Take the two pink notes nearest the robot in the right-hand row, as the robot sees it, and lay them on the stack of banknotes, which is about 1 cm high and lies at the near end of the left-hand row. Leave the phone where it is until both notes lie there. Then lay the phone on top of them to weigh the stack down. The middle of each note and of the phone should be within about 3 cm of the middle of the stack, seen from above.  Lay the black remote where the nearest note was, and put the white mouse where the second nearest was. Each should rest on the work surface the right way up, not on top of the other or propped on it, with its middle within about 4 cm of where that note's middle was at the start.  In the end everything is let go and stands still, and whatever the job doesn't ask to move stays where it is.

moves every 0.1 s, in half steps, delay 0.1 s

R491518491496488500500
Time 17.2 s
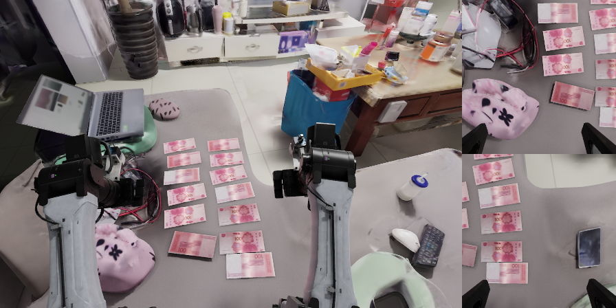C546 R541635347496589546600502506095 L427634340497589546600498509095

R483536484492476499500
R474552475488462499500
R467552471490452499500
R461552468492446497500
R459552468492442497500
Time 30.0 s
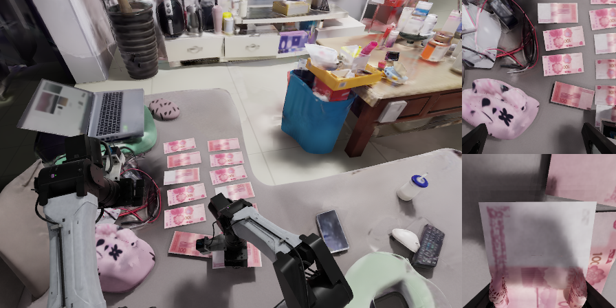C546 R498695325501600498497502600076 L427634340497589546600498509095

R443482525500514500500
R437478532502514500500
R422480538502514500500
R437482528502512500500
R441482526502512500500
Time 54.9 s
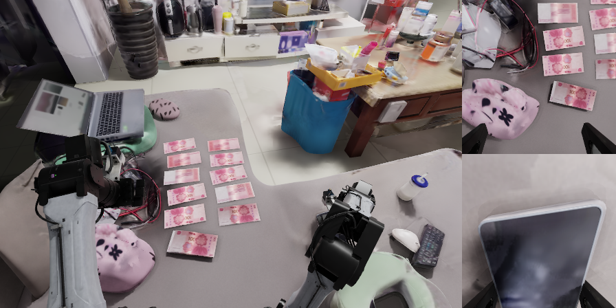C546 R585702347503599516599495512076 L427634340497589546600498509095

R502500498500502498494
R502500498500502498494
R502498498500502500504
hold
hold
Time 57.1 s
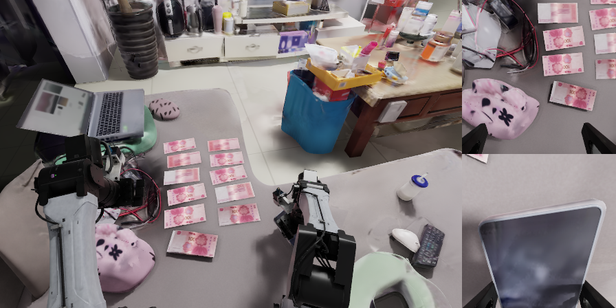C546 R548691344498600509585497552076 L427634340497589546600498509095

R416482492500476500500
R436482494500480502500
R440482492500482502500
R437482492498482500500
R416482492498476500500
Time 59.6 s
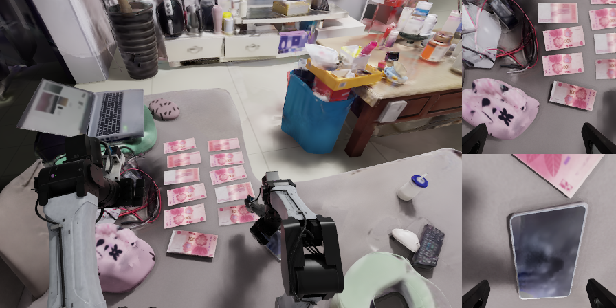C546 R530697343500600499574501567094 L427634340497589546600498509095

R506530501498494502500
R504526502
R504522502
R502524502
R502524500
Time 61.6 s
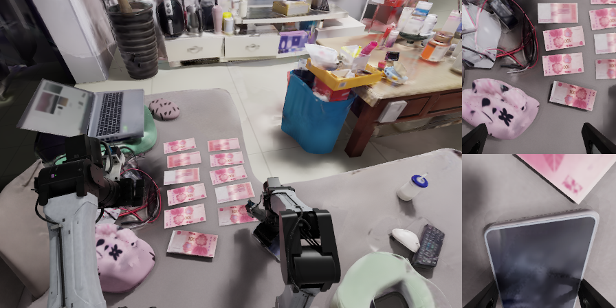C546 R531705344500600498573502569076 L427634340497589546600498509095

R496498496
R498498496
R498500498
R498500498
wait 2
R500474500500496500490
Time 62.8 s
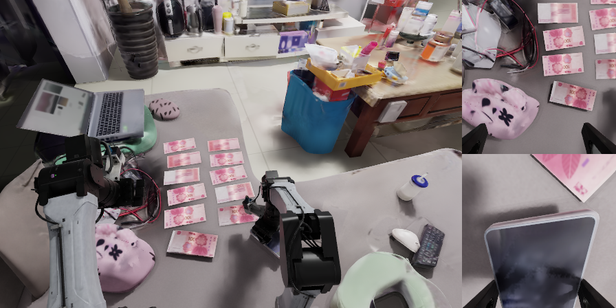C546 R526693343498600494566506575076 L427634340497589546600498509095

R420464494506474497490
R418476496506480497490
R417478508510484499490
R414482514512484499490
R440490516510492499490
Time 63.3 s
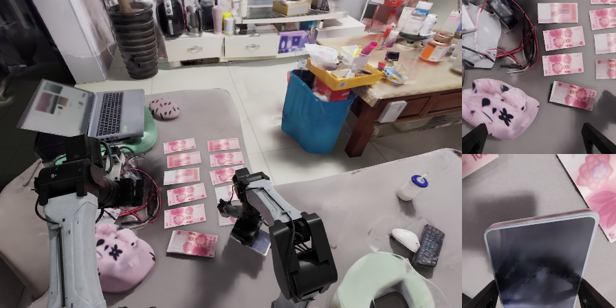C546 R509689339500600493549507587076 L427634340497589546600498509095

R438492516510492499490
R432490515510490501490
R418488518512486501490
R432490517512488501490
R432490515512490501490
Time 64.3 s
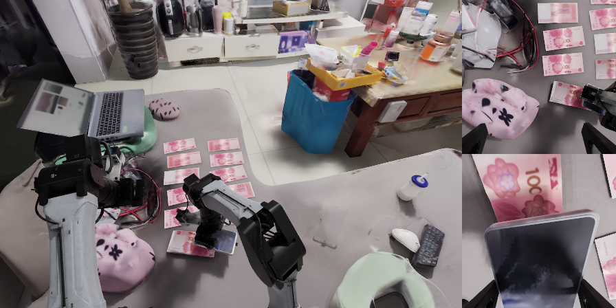C546 R481690337502600492527507596076 L427634340497589546600498509095

R414490516512484503490
R428492513512488503490
R442504512510488503490
R452512515510490503490
R452518517510490503490
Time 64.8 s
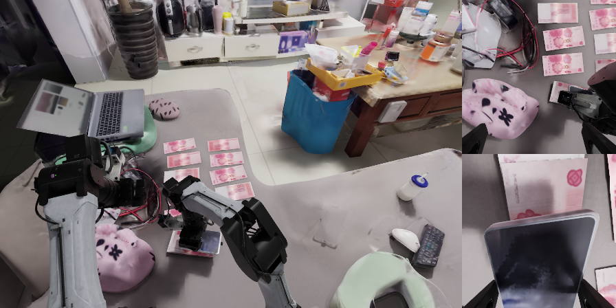C546 R469691337503600492517507598076 L427634340497589546600498509095

R450518517512490503490
R452510519514490505490
R461506524515492508490
R473506527515496508490
R479508526513496507490
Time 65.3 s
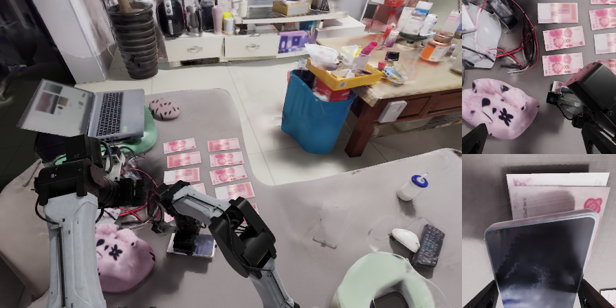C546 R464695336504600491512508599076 L427634340497589546600498509095

R482514524513498507490
R486518521512498505490
R488522519512498505490
R488518517510498503490
R488512519510498503490
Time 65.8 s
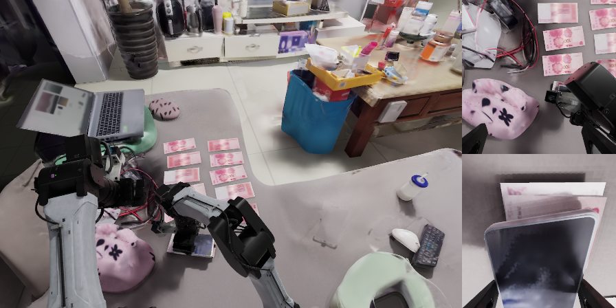C546 R464698336503600492512507599076 L427634340497589546600498509095

R488506519512498503490
R488502519512498505490
R488500519512498505490
R490500517512498505490
R492498515510498503490
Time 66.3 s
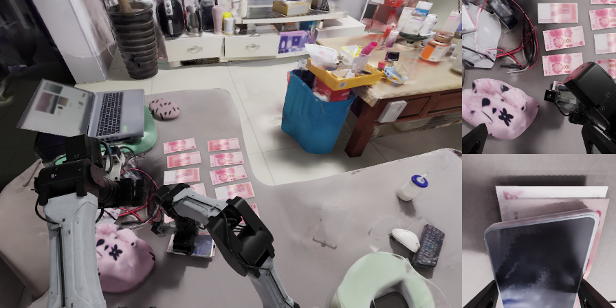C546 R463699337502600494511506599076 L427634340497589546600498509095

R495498512508498501490
R497494508506498501490
R498494504
R498494502
R500494500
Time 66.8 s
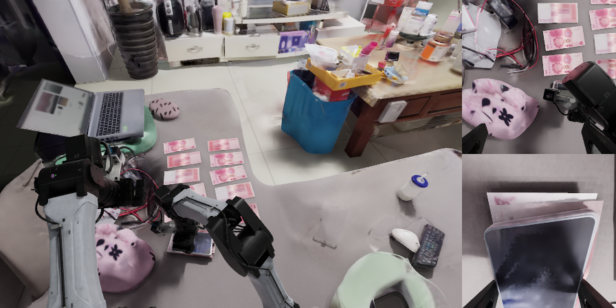C546 R462699339502600497510503599076 L427634340497589546600498509095

R500494500
R500494500
R500494500
R500494500
R500496500
R500496500
R500494500
R500496500
R500496500500502502520
R500496500500502502520
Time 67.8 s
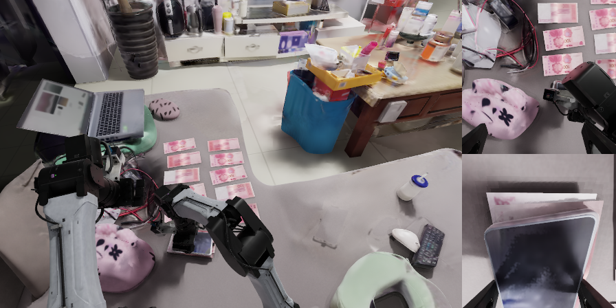C546 R462699339502600497510503599081 L427634340497589546600498509095

R500496500500500500514
hold
R502506498
R500506500
R502480500498506500500
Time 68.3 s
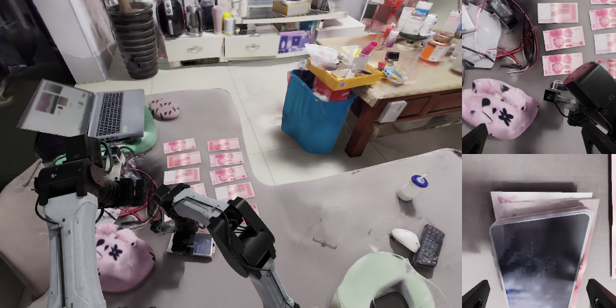C546 R462698339501600498510502599094 L427634340497589546600498509095

R504454500500510502500
R526440499499518506500
R551434495499526508500
R579448496499532510500
R595474493497536508500
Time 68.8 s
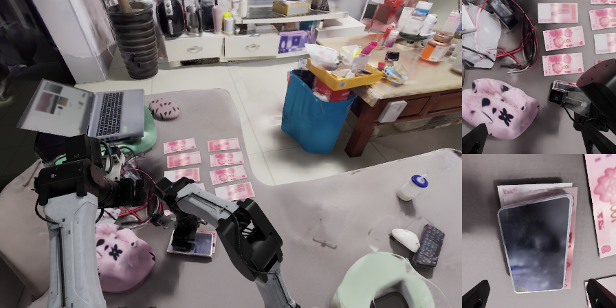C546 R467687340496600500519501598094 L427634340497589546600498509095

R598496490495534506500
R561506492495524506500
R555504497497524508500
R558502500501526510500
R577502496501530510500
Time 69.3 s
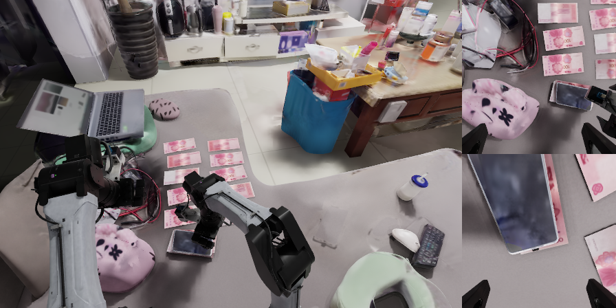C546 R484686338494600499536503593094 L427634340497589546600498509095

R560500500501524510500
R556498502503524510500
R560504500501524510500
R575506495501526510500
R558502500501520508500
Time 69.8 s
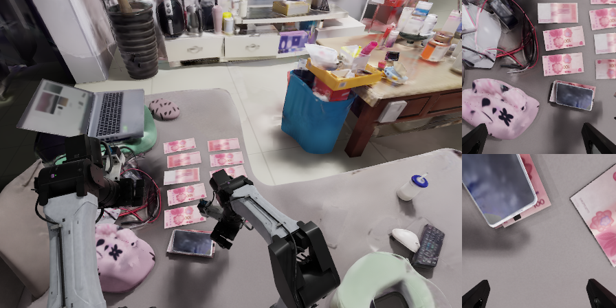C546 R500684337490599502553504585094 L427634340497589546600498509095

R554500499503518508500
R560504500503520510500
R577506496503524510500
R559504498503518508500
R555502497503514508495
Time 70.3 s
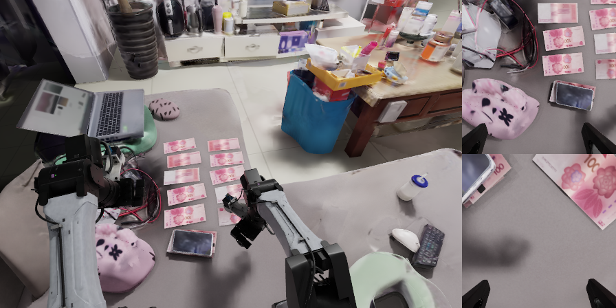C546 R515683338487599507568504574094 L427634340497589546600498509095

R559504498503516508495
R577506496503522510500
R557504496503516508500
R553504495503514508500
R557504496503514508500
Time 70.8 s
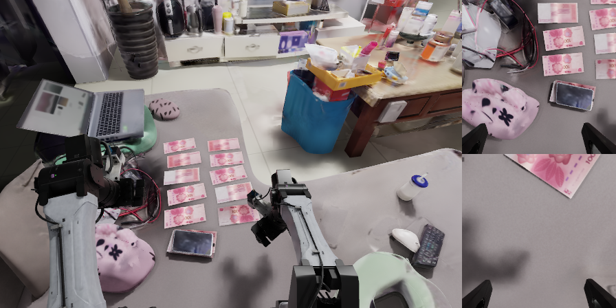C546 R528681338485598513577504564090 L427634340497589546600498509095

R575506495503520510500
R555506493501514508500
R551504495503512508500
R555504495505514509500
R575502497505520511500
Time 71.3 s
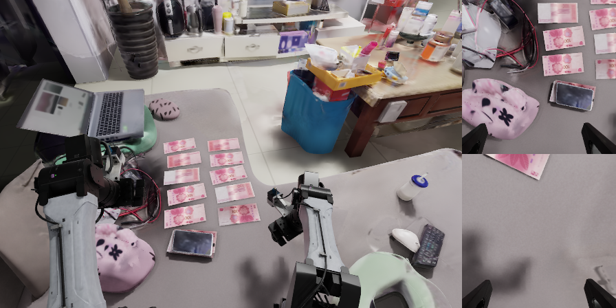C546 R542681337484597517586505551090 L427634340497589546600498509095

R556502500505516509500
R554500505505514509500
R559498510507514509500
R577498510509520509500
R559500510507516507500
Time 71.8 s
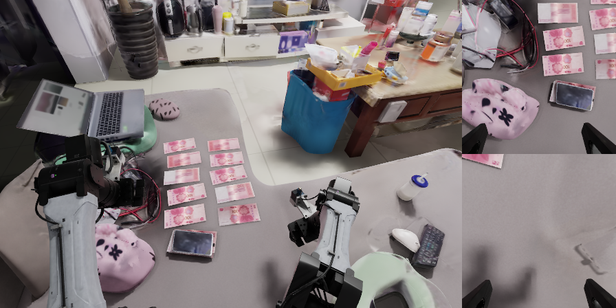C546 R557680335485596523593506536090 L427634340497589546600498509095

R557500512507514507500
R565498514509516507500
R583498512511522507500
R565502510510518505500
R563500512510516505500
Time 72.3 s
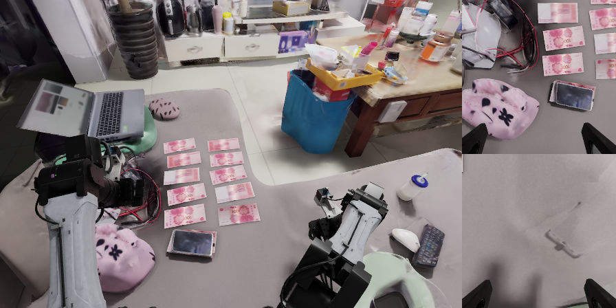C546 R571679334487595528597507521090 L427634340497589546600498509095

R569498515512518505500
R587498517514522505500
R567502513510518505500
R567502515510516503495
R573500513512520503495
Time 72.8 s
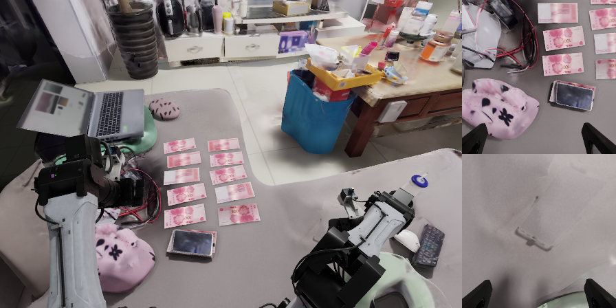C546 R584678335490594533599507510088 L427634340497589546600498509095

R587498513514524505500
R571504509512522505500
R569504513512522505500
R573504513512524505500
R591500515514528503500
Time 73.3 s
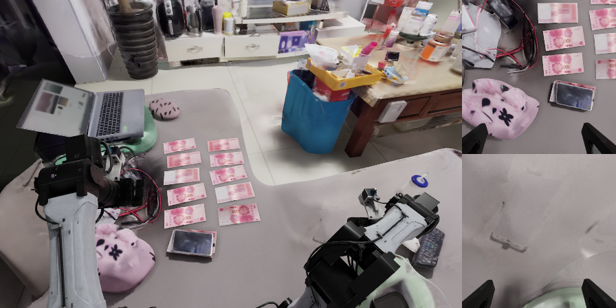C546 R598677335494592538600508496085 L427634340497589546600498509095

R575504509512524503500
R573508509512524503500
R577508510512524503500
R596508509514528503500
R578510508512524503500
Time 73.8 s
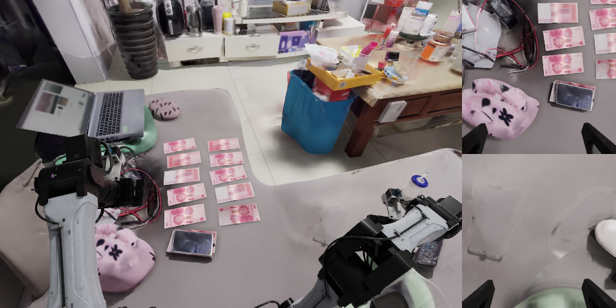C546 R613676334501590543598508481085 L427634340497589546600498509095

R578514506512524503500
R580514506512526501500
R598514506514530501500
R580516504512524501500
R580518502512524501500
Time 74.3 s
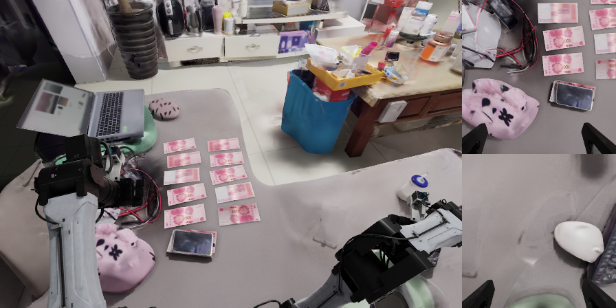C546 R628677333509589545594508466085 L427634340497589546600498509095

R582520502512526499500
R599520500514530497500
R580522500512524499500
R583524498512524499495
R579524498512524499495
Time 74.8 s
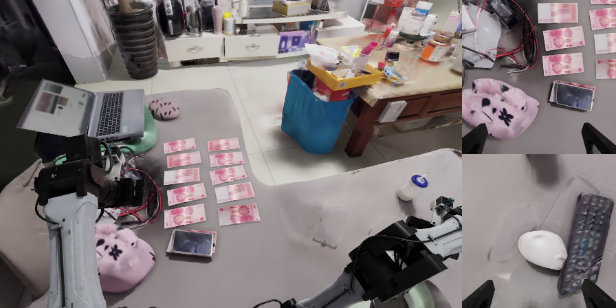C546 R641679332516587547588509453083 L427634340497589546600498509095

R583524498512524497500
R575526495510522497500
R562524498510518497500
R554522499508516497500
R548520501508514497500
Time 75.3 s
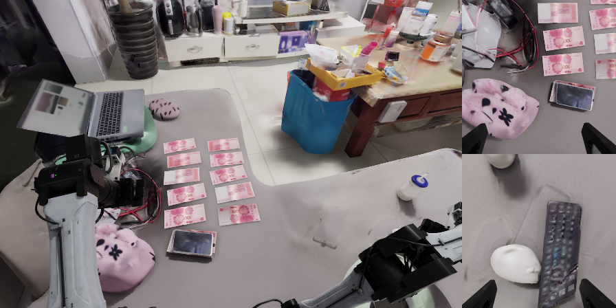C546 R651681330523585548582510444081 L427634340497589546600498509095

R546520501506512497500
R544522498506510499500
R542524498504510498500
R541524496504510498500
R539526496504510498500
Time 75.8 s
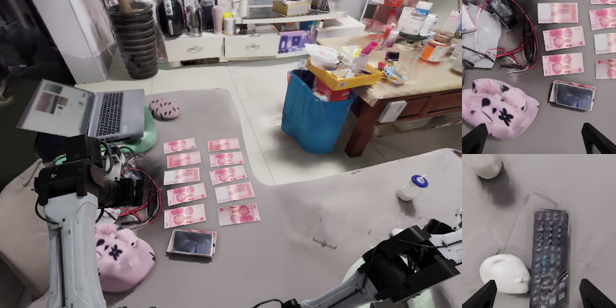C546 R655682330526584548580510440081 L427634340497589546600498509095

R534524497504510498500
R530522497504508496500
R526520499502506498500
R524520498
R522522498
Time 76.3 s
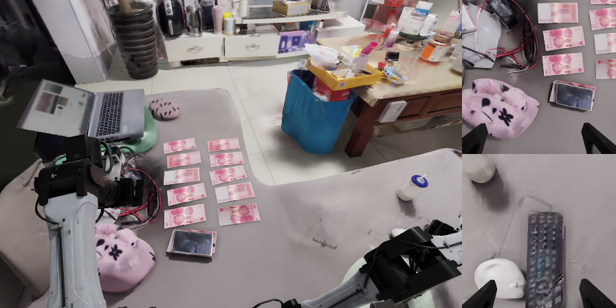C546 R657682330527583549578510439081 L427634340497589546600498509095

R520524498
R516522498
R512512497
R510500499
R506494501
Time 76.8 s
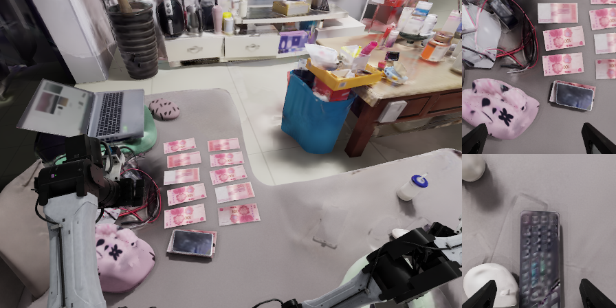C546 R659685330527583548577511437081 L427634340497589546600498509095

R504496502
R500498500
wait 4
R501516508
R506532517
R514550525498500504500
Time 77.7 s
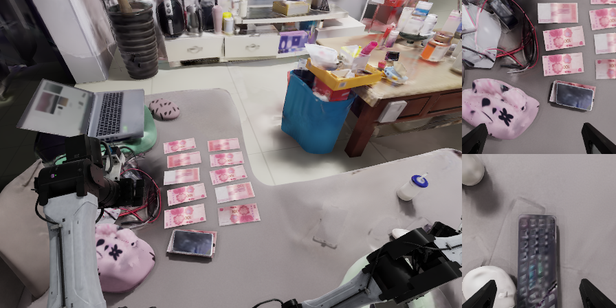C546 R660686330529583548577510437081 L427634340497589546600498509095

R515556528
R511544529
R507532529
R512520525
R514516523
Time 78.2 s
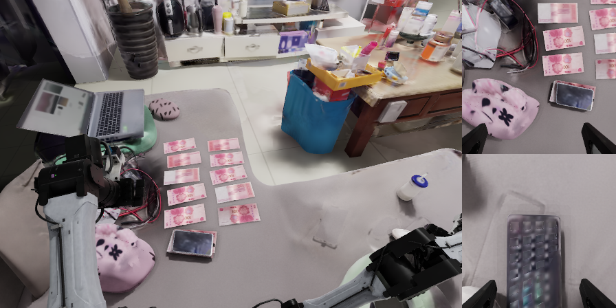C546 R663695333526584547576511436081 L427634340497589546600498509095

R510516519
R506516519
R504516519
R504516519
R504516520
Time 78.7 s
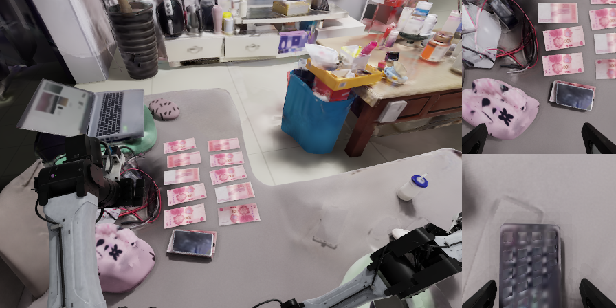C546 R664698335527584547576511436081 L427634340497589546600498509095

R504516519
R502512516
R499510512
R497508512500498502460
R495508512500498502460
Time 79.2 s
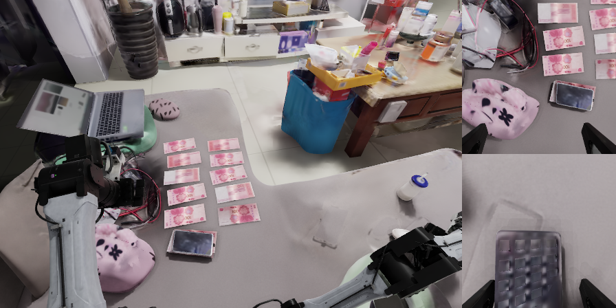C546 R665699336528584547576511436061 L427634340497589546600498509095

R495508510498498502474
R491508509498498502479
R493508509498498502479
R493508507500498502479
R493508505
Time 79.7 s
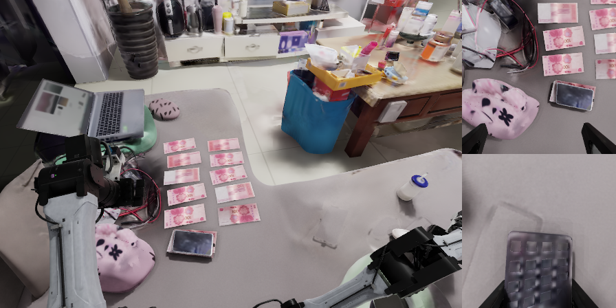C546 R666699337528584547576510436057 L427634340497589546600498509095

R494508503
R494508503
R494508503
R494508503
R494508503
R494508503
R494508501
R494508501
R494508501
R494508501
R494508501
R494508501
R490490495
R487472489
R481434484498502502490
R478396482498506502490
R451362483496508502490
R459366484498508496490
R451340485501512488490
